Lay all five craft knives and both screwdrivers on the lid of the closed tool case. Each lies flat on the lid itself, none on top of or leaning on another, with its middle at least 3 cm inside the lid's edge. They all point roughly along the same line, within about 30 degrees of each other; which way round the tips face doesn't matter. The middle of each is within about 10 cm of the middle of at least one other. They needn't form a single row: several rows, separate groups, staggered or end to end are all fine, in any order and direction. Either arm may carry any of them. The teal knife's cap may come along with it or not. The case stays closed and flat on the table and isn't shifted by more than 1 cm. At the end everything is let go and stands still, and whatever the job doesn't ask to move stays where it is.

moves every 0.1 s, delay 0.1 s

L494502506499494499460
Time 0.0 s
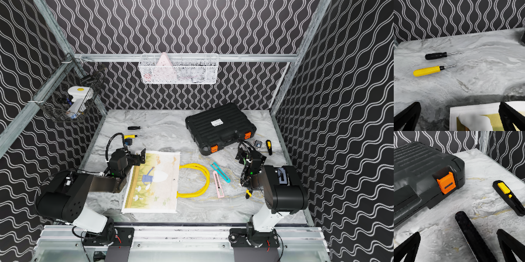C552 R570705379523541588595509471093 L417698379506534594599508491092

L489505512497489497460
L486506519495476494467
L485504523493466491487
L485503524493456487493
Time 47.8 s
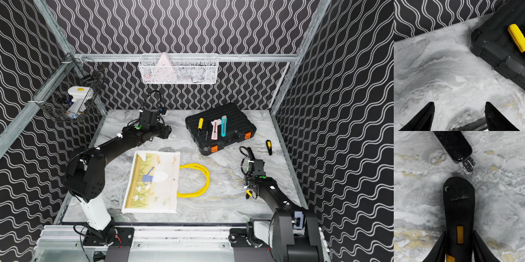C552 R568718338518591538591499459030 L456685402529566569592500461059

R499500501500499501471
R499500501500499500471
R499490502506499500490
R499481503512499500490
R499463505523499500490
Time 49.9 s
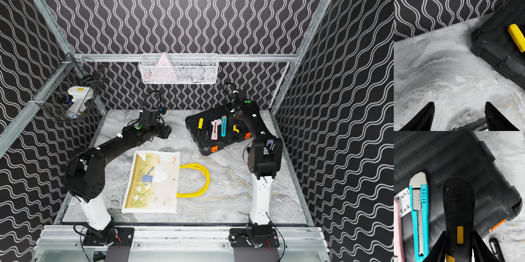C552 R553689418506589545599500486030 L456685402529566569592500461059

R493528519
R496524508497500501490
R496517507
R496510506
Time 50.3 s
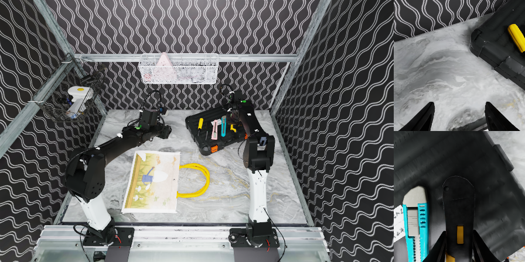C552 R552696422506591542599499487030 L456685402529566569592500461059

R496506504
R497505504
R496505504
R497505504
R497504504
R498503503
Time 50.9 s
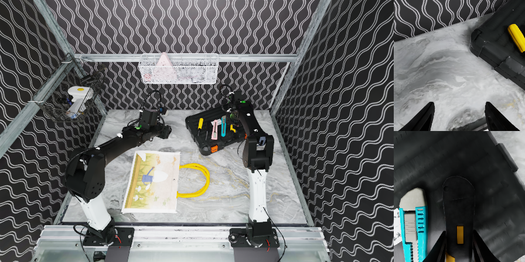C552 R552698422506591542599499487030 L456685402529566569592500461059

R498500502
R498498501
hold
hold
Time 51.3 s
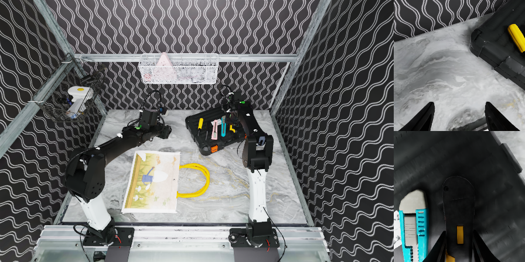C552 R551698423506591542599500487030 L456685402529566569592500461059

hold
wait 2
R501499500500500499514
R501499500500500499514
R501499500500500500512
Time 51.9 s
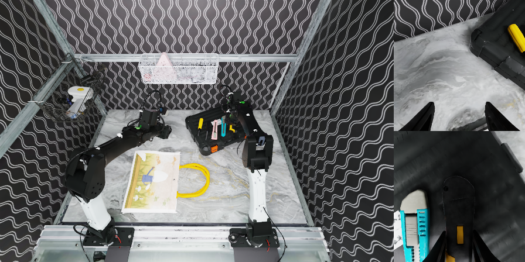C552 R551698423506590542599500487042 L456685402529566569592500461059

hold
R500501498
R500501498
R501486498502500500500
R501471498505500500500
R501453496508500500500
R501435494512500501500
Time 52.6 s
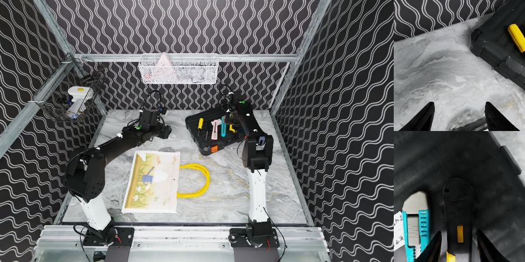C552 R551697423505590543599500487042 L456685402529566569592500461059

R502431488513498501500
R504436482511496501500
R509463470506492500500
R514486463502488499500
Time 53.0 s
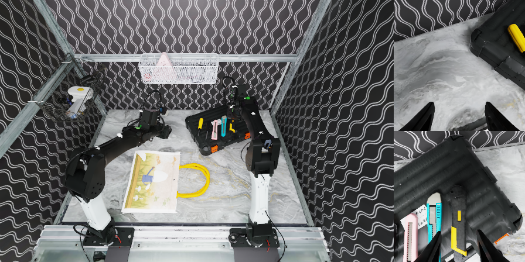C552 R551678419503584554599503489042 L456685402529566569592500461059

R521512451500484498500
R529520448502483497500
R532524446506481496500
R531521450510480495500
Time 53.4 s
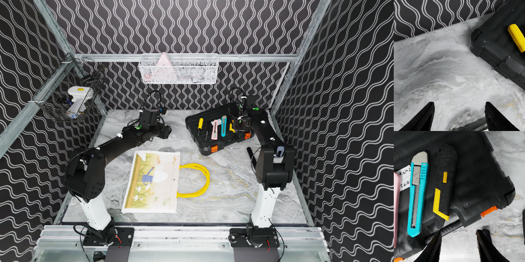C552 R560689398498588547600502501042 L456685402529566569592500461059

R529521452513480494500
R528523454515480494500
R525521460513484494500
R523518466511488495500
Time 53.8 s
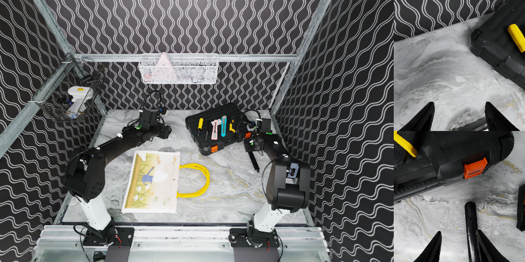C552 R571701378494586550599498514042 L456685402529566569592500461059

R518511477507495496500
R516509481503501497500
R510502490502501498500
R505499494
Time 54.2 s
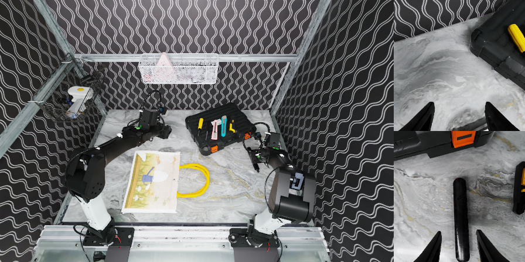C552 R576706371496585552599496515042 L456685402529566569592500461059

R503497496
R502498495
R502498495
R502498495
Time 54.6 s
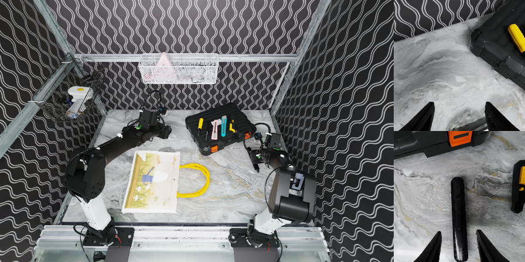C552 R576706371496585553599495515042 L456685402529566569592500461059

R501498496
R501499498
hold
hold
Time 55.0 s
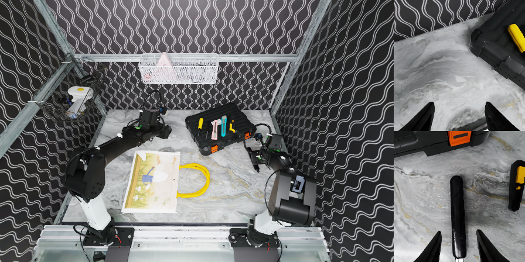C552 R577705370497585553599494515042 L456685402529566569592500461059

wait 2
R499506501499500501500
R500513503
R499523507498499503500
R498534510498498504500
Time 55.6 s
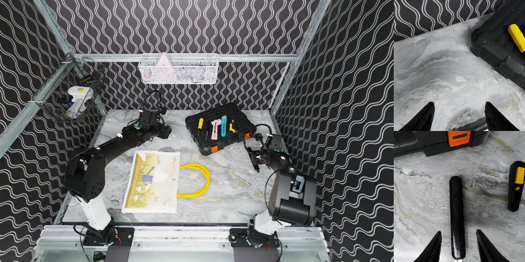C552 R577706371497584554599494515042 L456685402529566569592500461059

R497535510497498505500
R497529510497498504500
R497519510498498503500
R498514510498499502500
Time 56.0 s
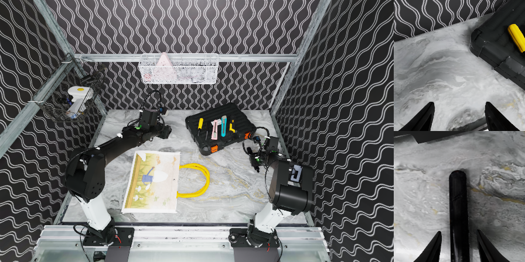C552 R577716373493586550599498517042 L456685402529566569592500461059

R499507510
R499503509
R499501508
R498501506
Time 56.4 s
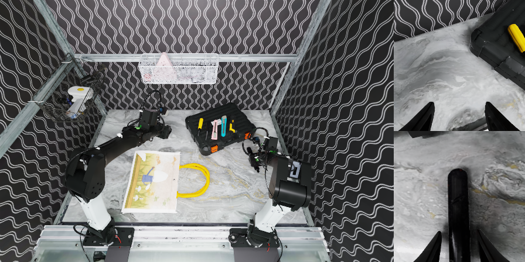C552 R577718373493587550599499517042 L456685402529566569592500461059

R498502506
R499502506
R499502504
R499502502
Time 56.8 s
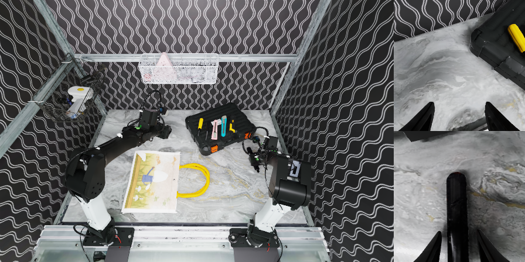C552 R577718375493586550599499517042 L456685402529566569592500461059

hold
hold
hold
hold
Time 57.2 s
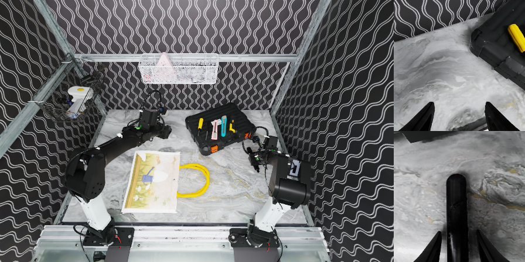C552 R577718375492586550599499517042 L456685402529566569592500461059

hold
R500500499499500500460
R500500499499500500460
R500501499499500500476
R500501499500500500476
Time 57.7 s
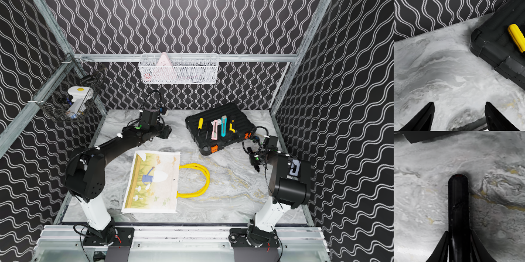C552 R577718375492586550599499517025 L456685402529566569592500461059

R500500499500500500476
R500488499503500499490
R500476500507500498490
R500456501512500496490
R499439501518500495490
R496436508519498495490
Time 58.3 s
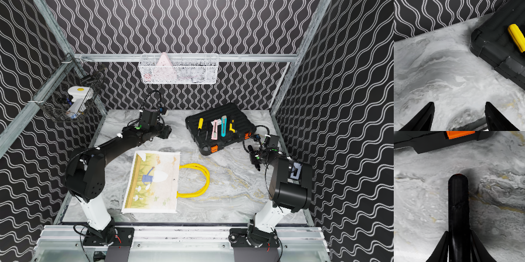C552 R577708376494582557598495517025 L456685402529566569592500461059

R493443514517497495490
R490461524508500498490
R490469534503505500490
R489473549496514503490
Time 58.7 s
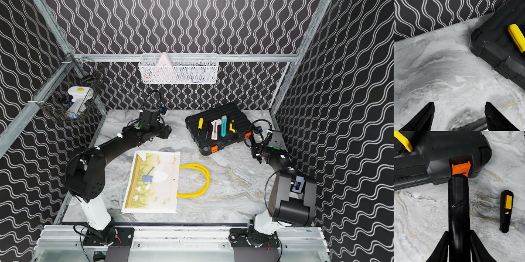C552 R574694383495574567598490518025 L456685402529566569592500461059

R489483555489521506490
R486494562484528507490
R485501562482534506490
R487511553486529504490
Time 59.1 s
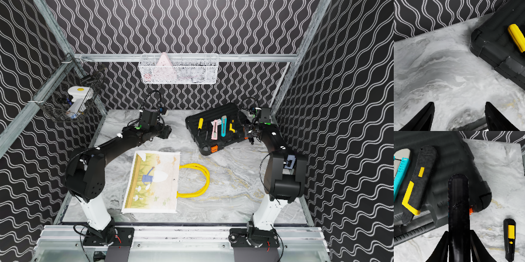C552 R567687408501580560600498501025 L456685402529566569592500461059

R491519541489523502490
R498526518491514501490
R501526509493508500490
R502520503495503499490
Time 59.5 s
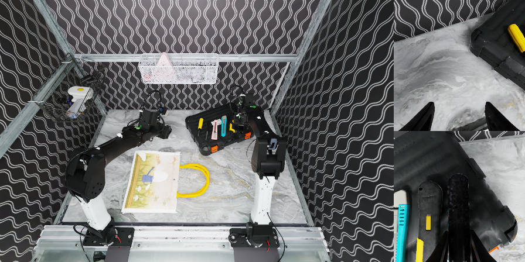C552 R562695420506586551599501487025 L456685402529566569592500461059

R502512505498500499490
R503504506
R503500504
R503500503
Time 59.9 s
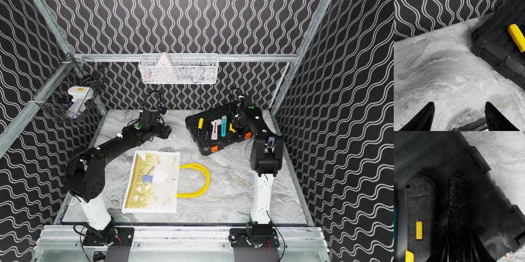C552 R562698420506587549599501487025 L456685402529566569592500461059

R503500503
R502500503
R502500503
R502500503
R502500503
R501500502
R502500502
R502500501
hold
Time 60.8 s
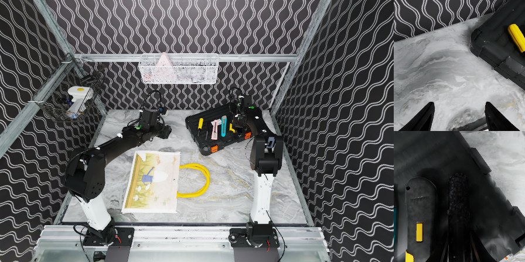C552 R562698421506587550599501487025 L456685402529566569592500461059

hold
hold
R500499500500501500514
R500499500500501500514
R500499500500501500512
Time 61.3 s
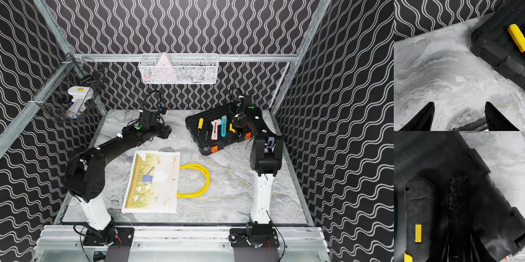C552 R562698421506587550599500487037 L456685402529566569592500461059

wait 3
R500486499503500500500
R500471498506500500500
R500457496508500500500
R500444494511500500500
R506447488510501500500
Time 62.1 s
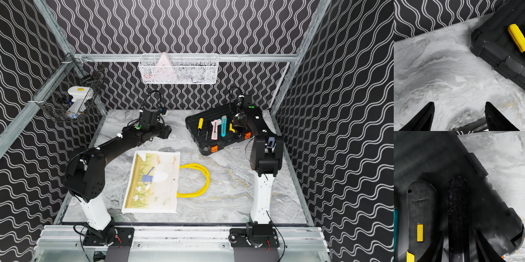C552 R562694422507585553599500487037 L456685402529566569592500461059

R513459482507501500500
R526484473502498500500
R538504467499494499500
R550518460497491499511
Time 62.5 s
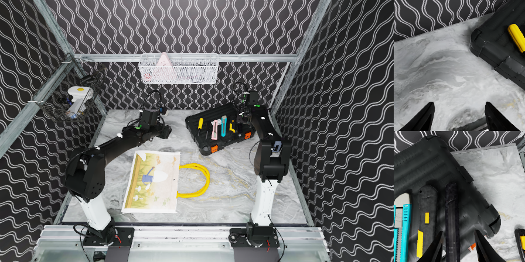C552 R569688415508583555599500486037 L456685402529566569592500461059

R553519459499489498511
R552517461501488498506
R550515463503487498500
R543512469504488498500
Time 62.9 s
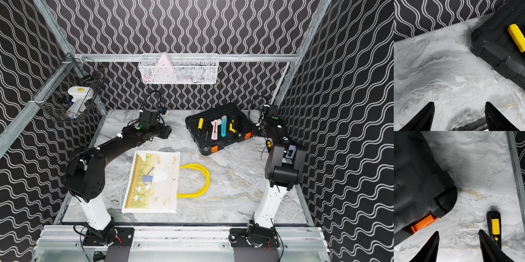C552 R590700400507587549599498489048 L456685402529566569592500461059

R536511473504490498500
R525505479503495499500
R518500482501500499500
R506494490
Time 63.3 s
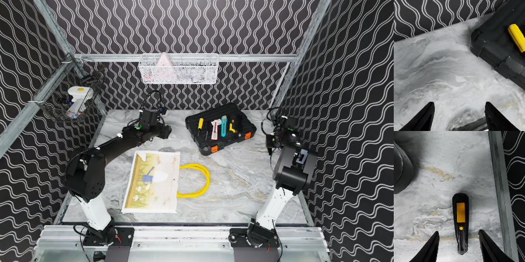C552 R604707391508588547599497490048 L456685402529566569592500461059

R499491494
R495491495
R495491495
R495491495
R495491495
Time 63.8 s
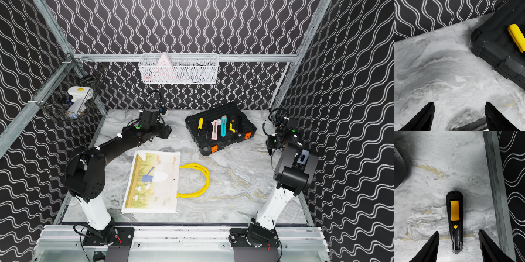C552 R604707391508588547599497489048 L456685402529566569592500461059

R495491497
R496493499
R497498500
R498502499
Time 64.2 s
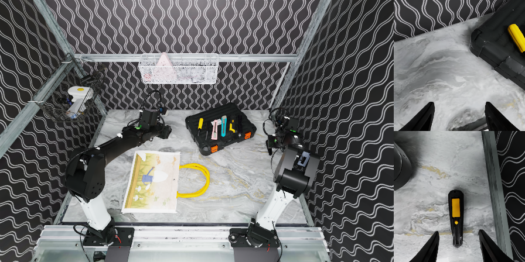C552 R604704390508587549599496491048 L456685402529566569592500461059

R498503499
R499502500
hold
hold
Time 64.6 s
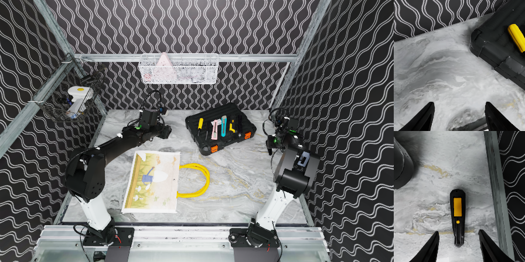C552 R603704390507587549600497491048 L456685402529566569592500461059

hold
R501507502
R501513503
R501524507502500501500
R501536511503499502500
R501539512501499503500
R501537512499499503500
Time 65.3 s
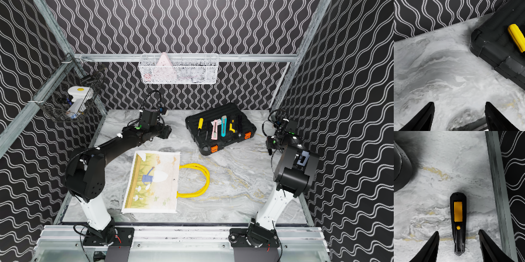C552 R603710392506586551600498492048 L456685402529566569592500461059

R501525511
R502517510
R503510509
R503507508
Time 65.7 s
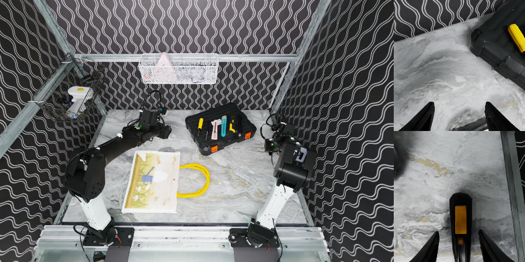C552 R603716393505586550600499492048 L456685402529566569592500461059

R503506507
R502506506
R502506504
R501503502
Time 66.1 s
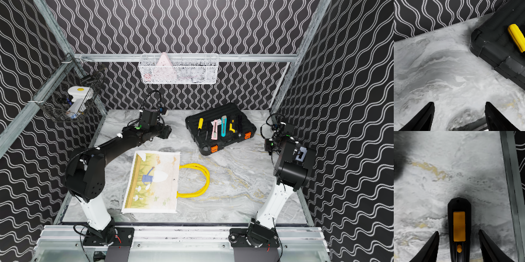C552 R604717394505586550600499493048 L456685402529566569592500461059

hold
hold
hold
hold
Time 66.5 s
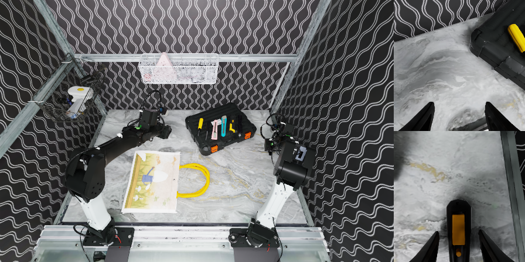C552 R604717395505586551600499493048 L456685402529566569592500461059

hold
R500501499499500501460
R500501499499500501460
R499501499499500500472
R498501498499500500473
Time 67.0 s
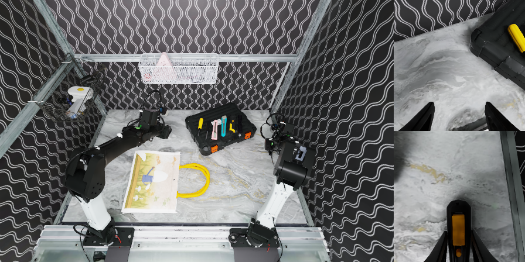C552 R604717395505586551600499493027 L456685402529566569592500461059

R499501498499500500473
R500501497499500500473
R500487497501500499490
R500473498504500498490
R495460500507500497490
R490446502509499496490
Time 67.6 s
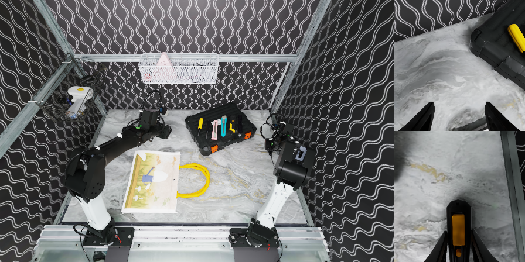C552 R604716395505586551600499493027 L456685402529566569592500461059

R478444513506503497490
R467450521501508498490
R454454534498511500490
R450453539497513501490
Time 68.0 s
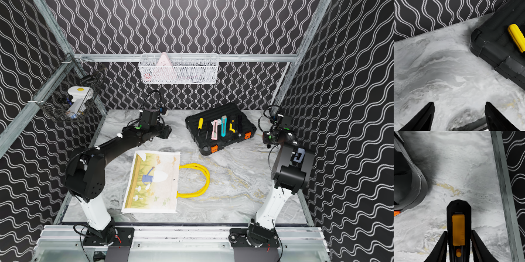C552 R594700402507583555600498491027 L456685402529566569592500461059

R455465538496513501490
R460481532494513501490
R471504520493509501490
R478516514493505501490
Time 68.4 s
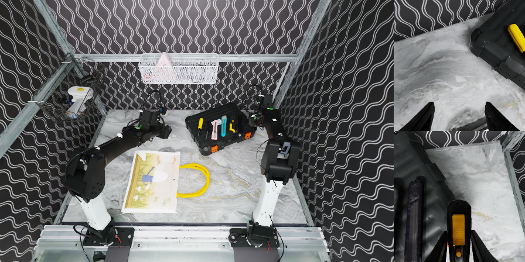C552 R577688419508583555599500486027 L456685402529566569592500461059

R489523508494501500490
R494522509496498500490
R500516507
R501510507500499499490
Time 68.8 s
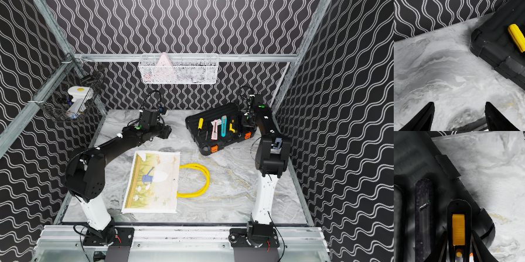C552 R573698420506587549599501486027 L456685402529566569592500461059

R502502506
R502502505
R502502504
R501502504
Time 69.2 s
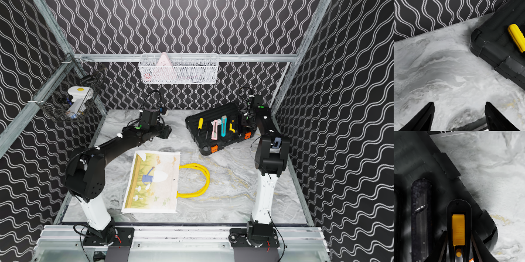C552 R573698421506587549599501486027 L456685402529566569592500461059

R501502504
R501502504
R502502504
R502502503
R501502502
hold
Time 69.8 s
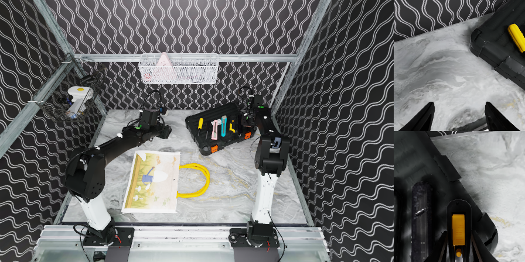C552 R573698422506586550599501486027 L456685402529566569592500461059

hold
R501502499
R501502499
R501502499
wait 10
R500501499499500500514
R500501499499500500514
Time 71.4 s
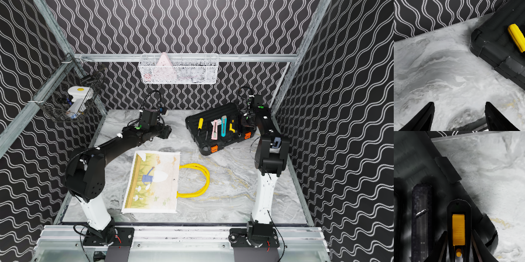C552 R573698422506586550599500487028 L456685402529566569592500461059

R499501499499500500512
R500498499
R500498499
R500498499
R500482498503500500500
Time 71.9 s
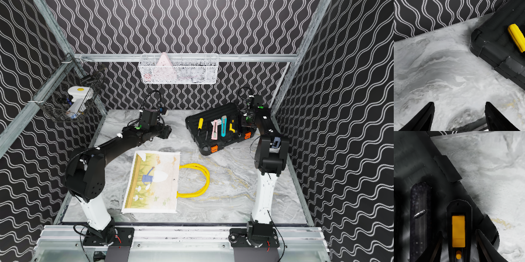C552 R573698422506586550599500487040 L456685402529566569592500461059

R500467497506500499500
R500452495509500499500
R499437493512500499500
R498436484510500499500
R497443477507500499500
